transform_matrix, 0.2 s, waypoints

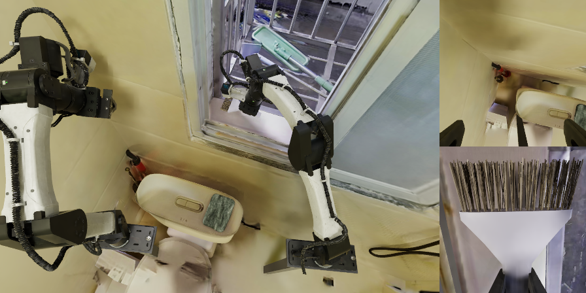R 483 -55 52, 20 17 -96, 95 -29 15, 19. L 276 351 308, 50 -2 -87, -2 -100 1, 94. Camera -102 3 869, 46 3 -89, 9 -100 1
right matrix: 0.252 0.946 0.203 0.483 0.942 -0.287 0.172 -0.055 0.221 0.148 -0.964 0.052; gripper: 0.019
left matrix: 0.866 -0.019 0.500 0.276 -0.012 -1.000 -0.018 0.351 0.500 0.010 -0.866 0.308; gripper: 0.094

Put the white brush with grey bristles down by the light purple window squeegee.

right matrix: 0.294 0.940 0.172 0.482 0.931 -0.323 0.171 -0.030 0.217 0.109 -0.970 0.021; gripper: 0.000
